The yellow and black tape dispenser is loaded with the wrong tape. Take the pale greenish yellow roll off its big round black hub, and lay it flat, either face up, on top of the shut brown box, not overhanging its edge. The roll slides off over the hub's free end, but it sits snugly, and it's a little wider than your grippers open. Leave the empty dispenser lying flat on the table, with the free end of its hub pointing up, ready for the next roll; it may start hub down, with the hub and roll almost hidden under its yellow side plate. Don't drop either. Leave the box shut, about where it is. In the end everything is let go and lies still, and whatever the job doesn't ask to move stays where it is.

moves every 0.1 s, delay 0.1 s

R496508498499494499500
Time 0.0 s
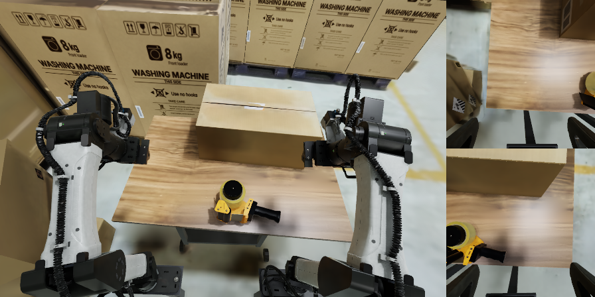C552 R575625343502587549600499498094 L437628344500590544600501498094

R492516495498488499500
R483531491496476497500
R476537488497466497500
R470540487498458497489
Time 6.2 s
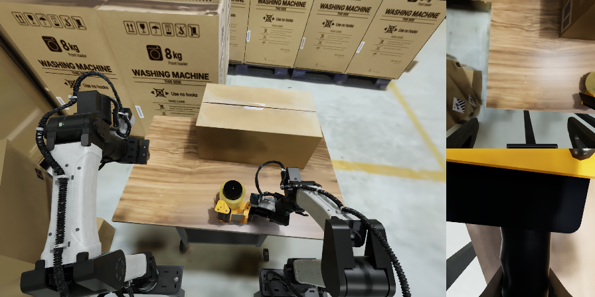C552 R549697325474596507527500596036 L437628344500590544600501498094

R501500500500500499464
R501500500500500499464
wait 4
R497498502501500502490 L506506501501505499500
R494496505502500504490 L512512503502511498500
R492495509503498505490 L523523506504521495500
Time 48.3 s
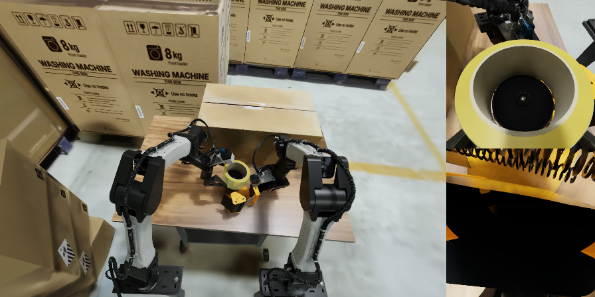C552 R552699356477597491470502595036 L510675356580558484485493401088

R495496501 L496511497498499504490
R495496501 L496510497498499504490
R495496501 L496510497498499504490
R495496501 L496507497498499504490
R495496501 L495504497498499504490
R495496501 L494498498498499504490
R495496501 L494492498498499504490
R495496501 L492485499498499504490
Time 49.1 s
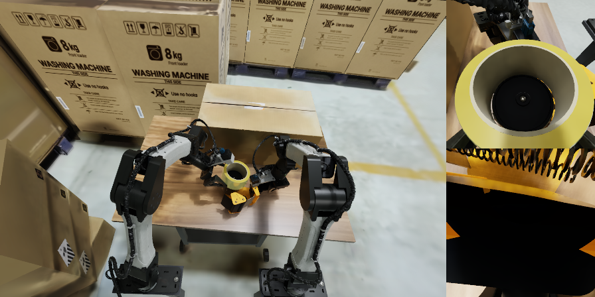C552 R552699356477597491470502595036 L510675356579559483485492401088

R497497501 L492479499498499503490
R499497500 L488473500
R502498500 L486467501
R505499500500499496490 L482463502
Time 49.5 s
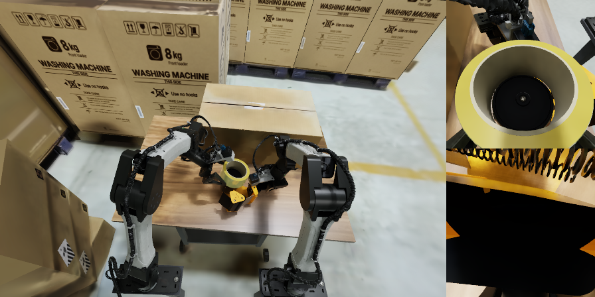C552 R549698356470595491471500596036 L509672356576562482485491402088

R510500500500499493490 L479460504
R515502500500499490490 L480461503500499497490
R520505500500500488490 L481463504501499496490
R523507499500500487490 L484469503501498496490
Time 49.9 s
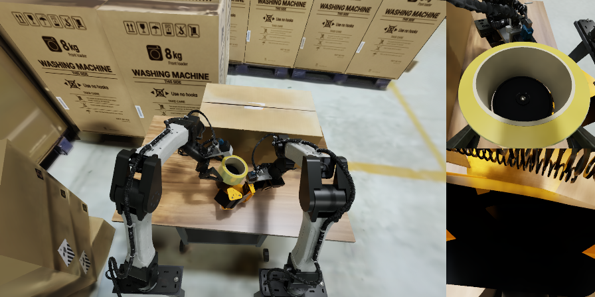C552 R544696356463593492470496595036 L506666357574564480483488402086

R524510498499500487490 L486473503501497496490
R524511498498500486490 L487475504502497495490
R524511498498500486490 L488476504502497495490
R523511498498500487490 L488476503502497495490
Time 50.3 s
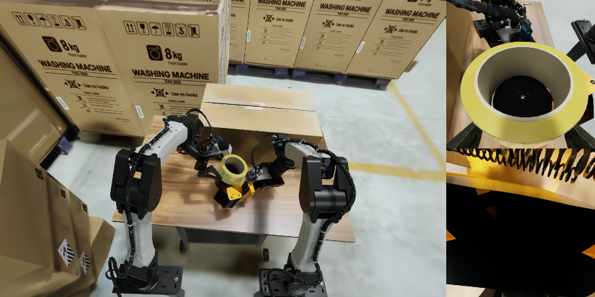C552 R544695357463593492470496595036 L505665357574564479483488402084

R522511498498500488490 L488475504502497495460
R519510498499500489490 L492476504503497495460
R508506499498501496490 L497485499504499498460
R492500499499501505490 L499500495503501502460
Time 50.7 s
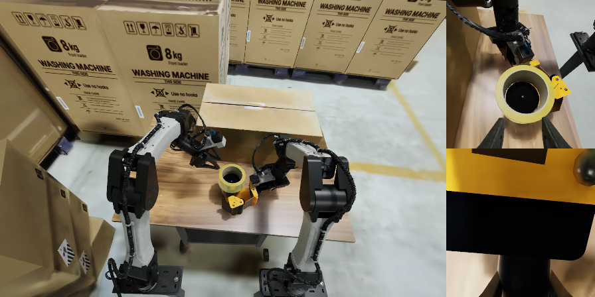C552 R552698357479597492468501595036 L502657359580558482487488402032

R492500498499502504490 L500509497502502504476
R492500498499501504490 L500500500500500500500
R492500498499501504490 L500500500
R492500498499501504490
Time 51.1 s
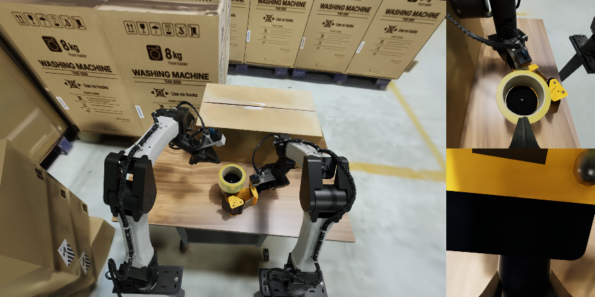C552 R552698357479597492468501595036 L502655358580557483486491401000

R492500498499501504490
R493500498499502504490
R493500499499501504490
R494500499499501504490
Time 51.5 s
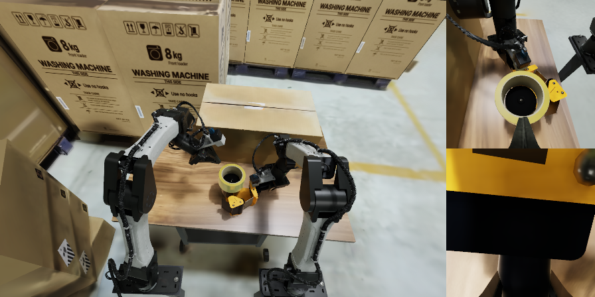C552 R552698356478597492469501595036 L502654358580557483486490401000

R494500499499501504490
R495500499499500503490
R495500499
R496500499
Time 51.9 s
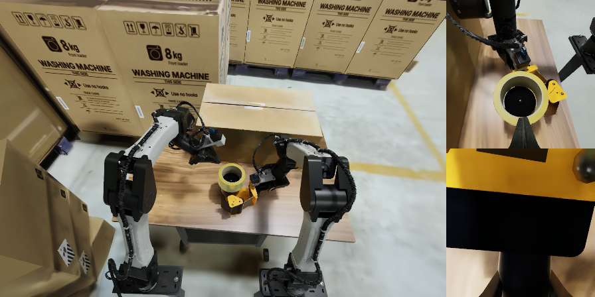C552 R552698356477597492470501595036 L502654358580557483486490401000

R496500500
R496500500 L500502501499497502514
R496500500 L500503501498493504506
R496500500 L500505501495485509500
R497500500 L501506503494479514500
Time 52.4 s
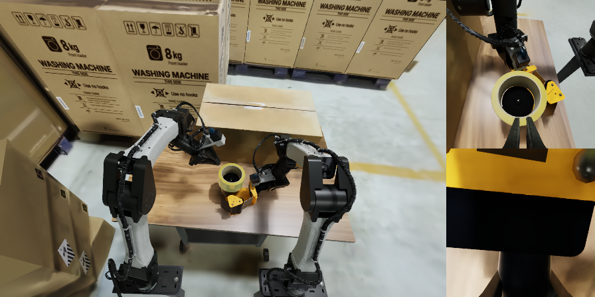C552 R552698356476597492470501595036 L502655357580557484490486401005

R497500500 L502507506493474518507
R496500500 L502509510493471519507
R496500500 L501512513492468520507
R496500500 L499514515491467521500
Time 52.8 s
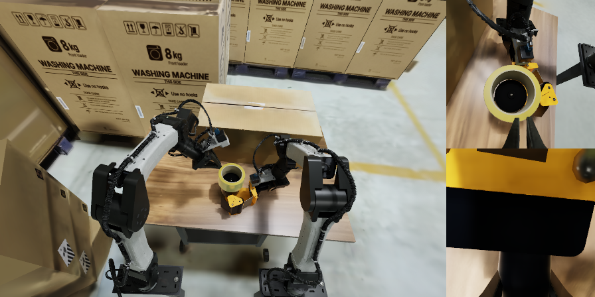C552 R552698356476597492470501595036 L503655354573568493514475404009

R497500500 L498513515492466521505
R497500500 L497513515492466521500
R497500500 L496512514493465522506
R496500500 L496510515493465522500
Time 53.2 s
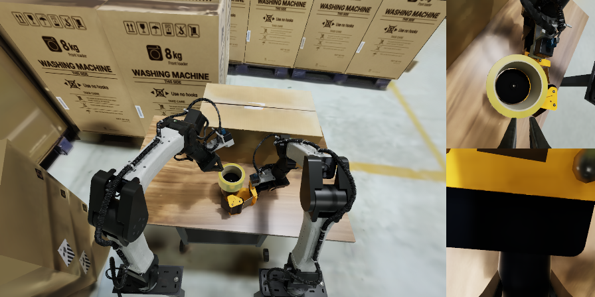C552 R552698356476597492470501595036 L504658353559581501546468417015

R497500500 L496507515494465522506
R497500500 L495504516494465521500
R497500500 L493509514492465522505
R497500500 L492516512489465523500
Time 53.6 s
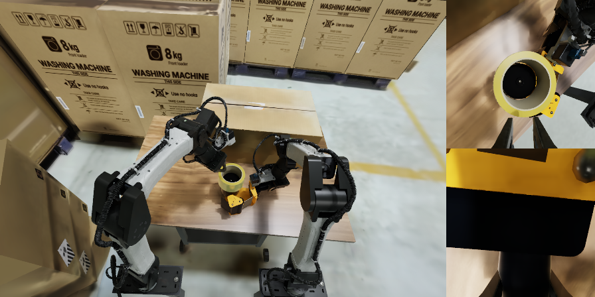C552 R552698356476597492470501595036 L504658354542590509573472438022

R496500500 L492520510488465525506
R497500500 L491519507488465525500
R497500500 L491517506489466525506
R497500500 L489516504489466525500
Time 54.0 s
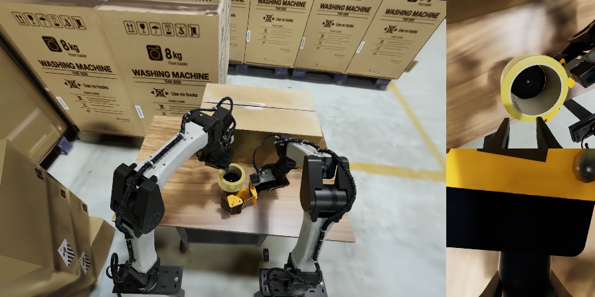C552 R552698356476597491470501595036 L506660355523597506592480467029

R496500500 L489515504491472522500
R496500500 L488514502493478520500
R497500500 L488512502496486516500
R497500500 L490510503499492512500
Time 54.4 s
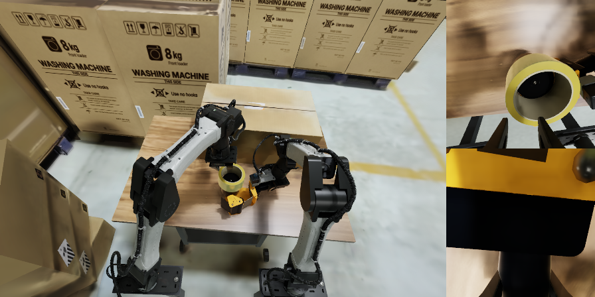C552 R552698356476597491470501595036 L505662355509600499599491493032

R497500500 L492510504500496510500
R497500500 L494510506501498508500
R496500500 L495510507501499508500
R497500500 L495510508502500508500
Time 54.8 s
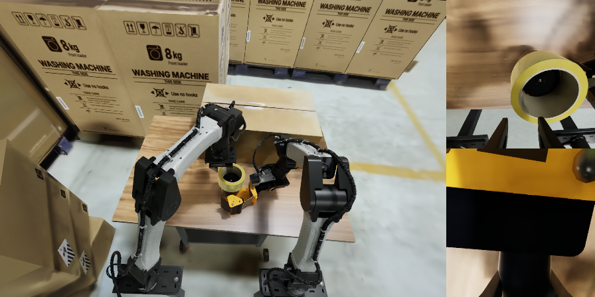C552 R552698356476597491470501595036 L504662354506600497600494498032

R497500500 L496509507502500507500
R497500500 L497506505501500505500
R497500500 L498502503
R497500500 L498500502
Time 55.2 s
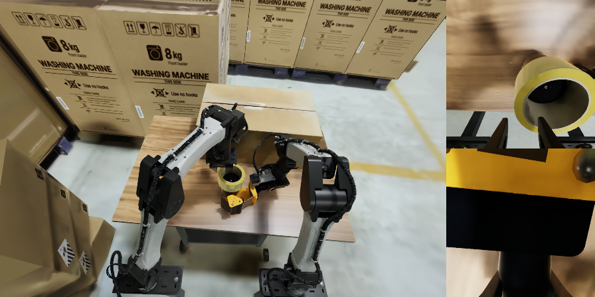C552 R552698356476597491470501595036 L503665355500600498600500499032

R497500500
R497500500
R497500500
R496500500
R497500500 L500502499
R497500500 L499505498
R498500499 L499512498
R499500499 L498518497
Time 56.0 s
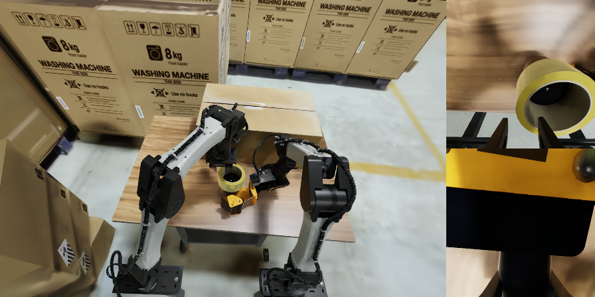C552 R552698356476597491470501595036 L503665355498600498600502499032

R500500499 L500519500
R501500499 L503514504504500496500
L505507506506500495500
R501500499 L504503506506500496500
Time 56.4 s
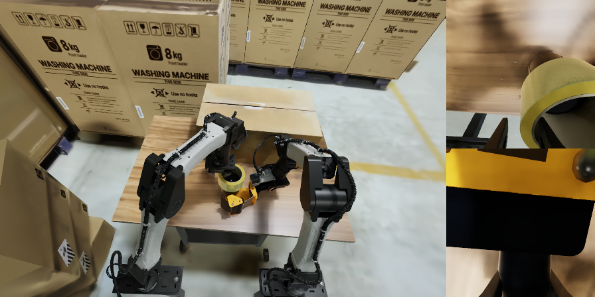C552 R552698356476597491470501596036 L502673354496600494600504499032

R502500498500499500490 L503500505505500496500
R502500498 L503500505505500496500
R503500498 L503500505505500496500
R503500498 L503501504505500496500
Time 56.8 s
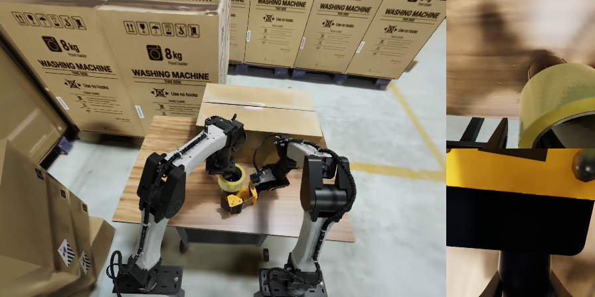C552 R552698356475596491471501596036 L502676354496600494600504499032

R503500498 L502501504505500496500
R503500498 L502498504505500496500
R503500498 L502495503505500496500
R503500498 L502492503505501496500
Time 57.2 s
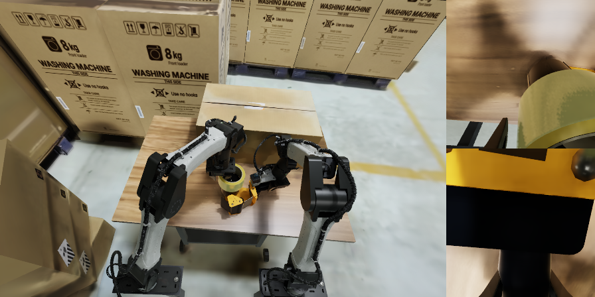C552 R552698356475596491471501596036 L502678354496600494600504499032

R503500498 L502492503505500496500
R503500498 L502491504505500496500
R503500498 L502491504505500496500
R503500498 L502491504504500496500
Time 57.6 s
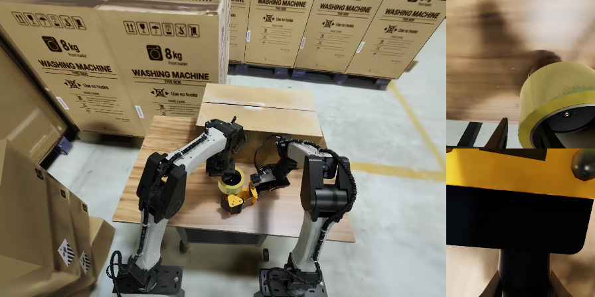C552 R552698356474596491471501596036 L502678354497600495600503499032

R503500498 L502493503503501497500
R503500498 L501498502
R502500498
R502500498 L500502500
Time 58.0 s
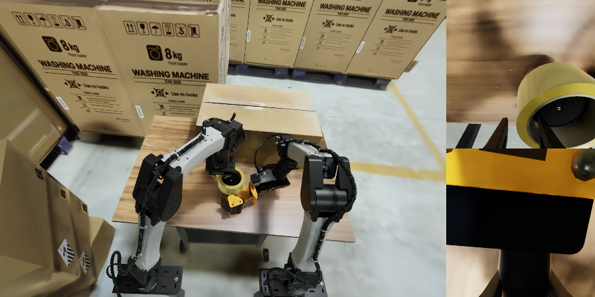C552 R552698356474596492470500595036 L503676355499600499600501499032

R502500498
R503500498
R502500498
R502500498
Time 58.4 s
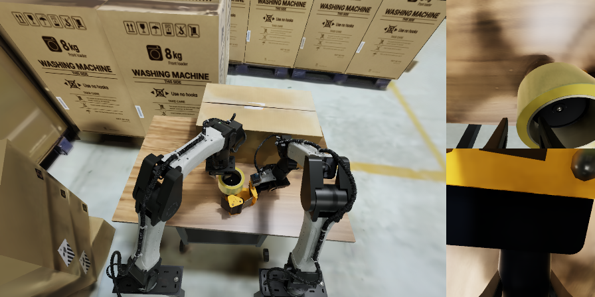C552 R552698356474596492470500595036 L503676355499600499600501498032

R502500498
R502500498
R502500498
R502500498
R502500498
R502500498
R502500498
R502500499
R502500499
R502500499
R502500498 L501503499
R502500499 L500505499
R502500499 L500508499500499501494
R502500499 L500511499500499501494
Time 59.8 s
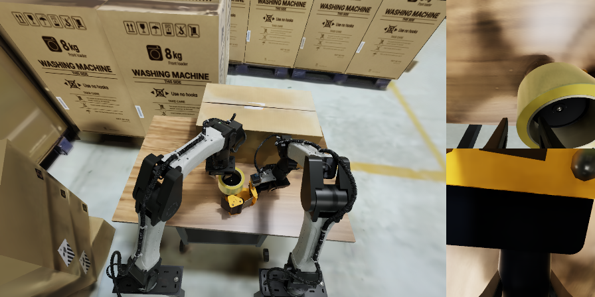C552 R552698356474596492470500595036 L503676355499600499600501498031

R502500499 L500513498
L499514498
L500513498
L501510499500499500493
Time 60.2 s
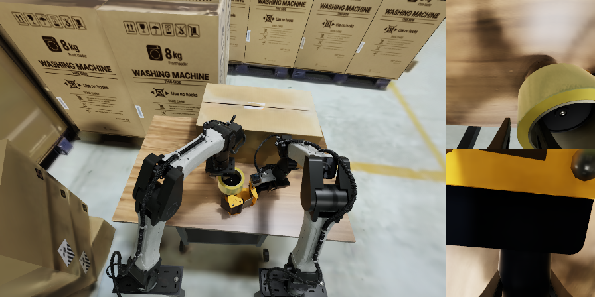C552 R552698356474596492470500595036 L502678354499600498600501498027

L501508499500499500493
L501507499
L500507499
L500507498
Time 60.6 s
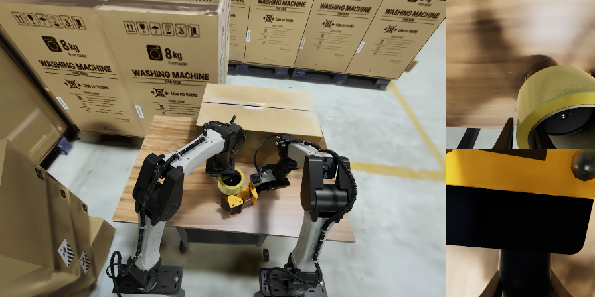C552 R552698356474596492470500595036 L503679355499600499600501498020

L500507498
L500505498500499500479
L500503499500499500479
L498502499500500501485
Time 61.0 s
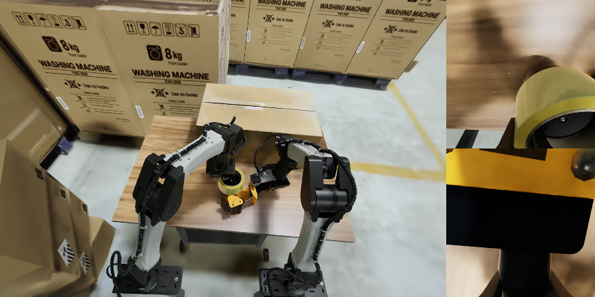C552 R552698356474596492470500595036 L503680355500600499600500498015

L499502498499500501485
L499502498499500501485
L499502499
L499502499
L499501499
hold
L499502499
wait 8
R499500500 L499500499
L499499499
L499499500
L499498500
L499498500
L499498500
L499498500
L499498500
L499498500
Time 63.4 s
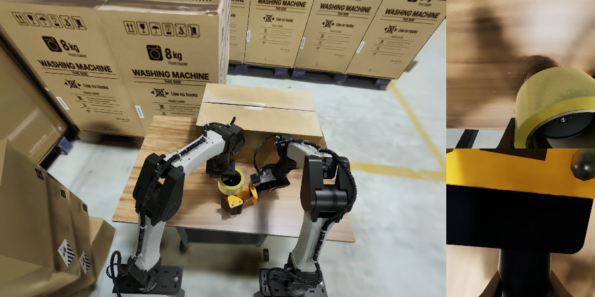C552 R552698356475597492470500595036 L503680354500600499600500499015

L499497500
L499497500
L499497500
L499497500
L499497500
L500497500
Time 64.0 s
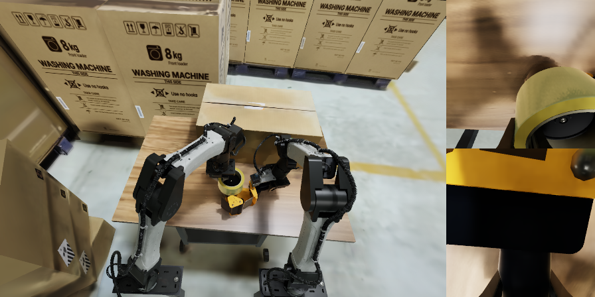C552 R552698356475597491469501595036 L503680354499600498600501499015

L499498500
L499498500
L499498500
L500498500
L500498500
L499498500
L500498500
L500498500
L500498500
L500498500
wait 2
R500501502
R500501502
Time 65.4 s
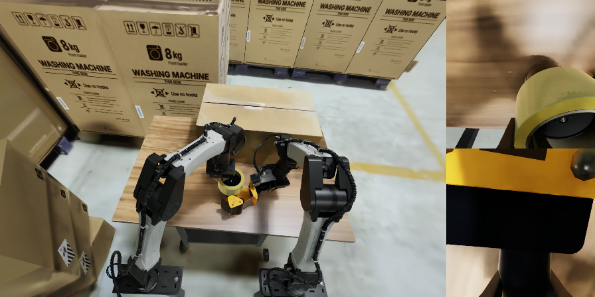C552 R552698356475596491470501595036 L503680354499600498600501499015

R500501501 L500497501
R500501499 L500496501
L500494501
L501492501
L501491501
L502490502
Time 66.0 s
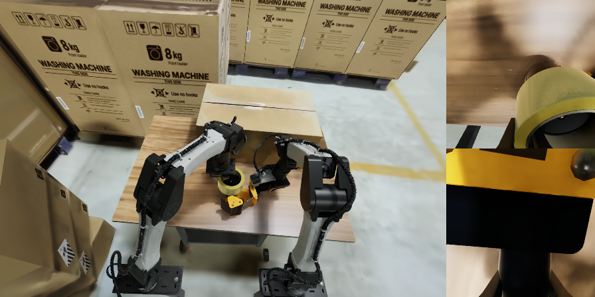C552 R552698355475596490469502595036 L503678354498600497600502498015

L502493502
R501500502 L502493502
R501500502 L502493502
R501500502 L502493502
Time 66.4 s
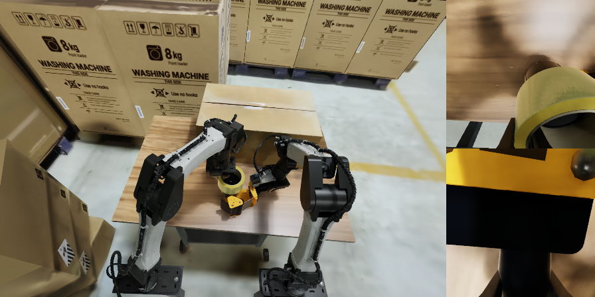C552 R552698355474596489469502595036 L503676354498600497600502498015

R501500502 L502492502
R501500503 L502492502
R502500503 L502492503
R502500503 L502491503
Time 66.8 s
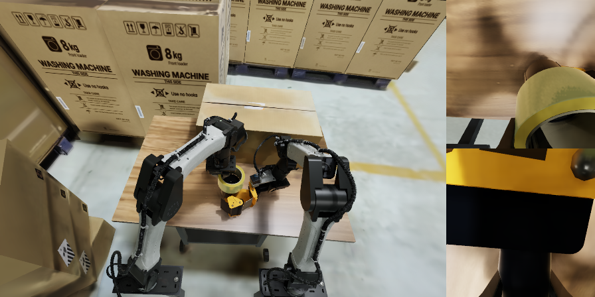C552 R552698355474596490469502595036 L503673354498600497600502498015

R501500503 L502491503
R501499503 L503493503
R501499503 L502494503
R501499503 L503494503
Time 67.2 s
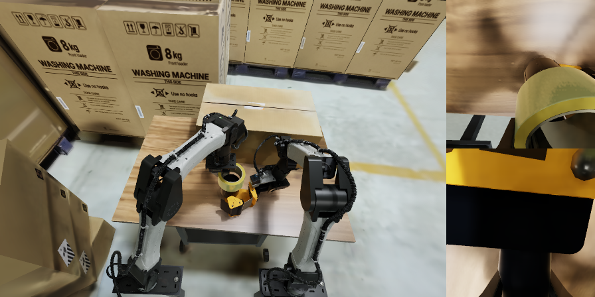C552 R551698355474596490469502595036 L502670354497600498600503498015

R501499503 L504495503
R501499503 L506495504502500497490
R501499503 L506495505501500496490
R501499503 L507496505501500496490
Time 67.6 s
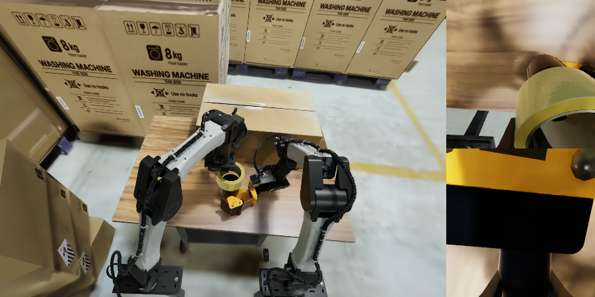C552 R551698355474596490469502595036 L501667353496600497600504498015

R501499503 L507498506502500496490
R501499503 L507502505501500496490
R501499503 L507504505501500496490
R501499503 L507504505501500496490
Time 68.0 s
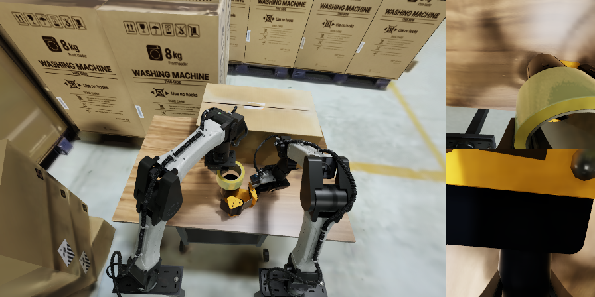C552 R551698355474596490469502595036 L501665353496600498600504498015

R501499503 L507504506501500496490
R501499503 L507504506501500496490
R501499503 L506504506502500497490
R501499503 L507504506502500497490
R501499503 L506504504
R501499503 L505504502
